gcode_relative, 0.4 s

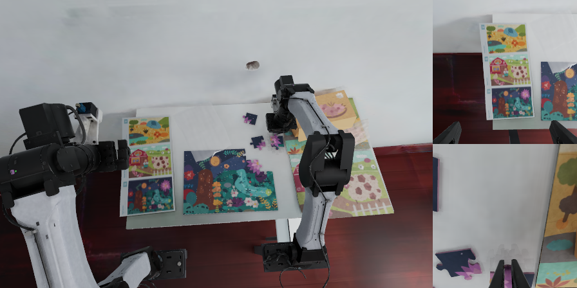R 433 -229 34, 0 1 -100, -3 -100 0, 9. L 274 279 295, 45 -1 -89, 0 -100 1, 95. Camera 52 23 828, 40 -2 -92, -6 -100 0

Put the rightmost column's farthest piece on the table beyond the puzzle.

T1 G91 G1 X8.2 Y-0.7 Z-9.9 A0.0 B0.1 C0.0 S0.0
